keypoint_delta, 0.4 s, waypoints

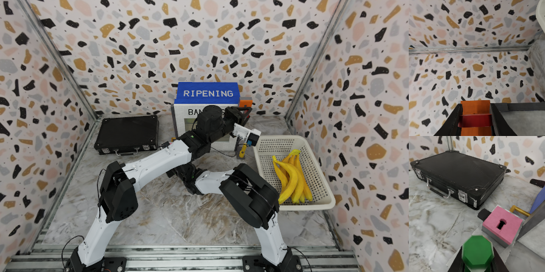R -154 703 456, -57 40 72, 77 -4 64, 29. L 163 465 495, 80 2 59, -1 100 -1, 33. Camera 795, 1 77 64, 100 -1 0

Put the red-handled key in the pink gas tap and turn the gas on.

R503498502468492471514494518 L498500499500466500499533500
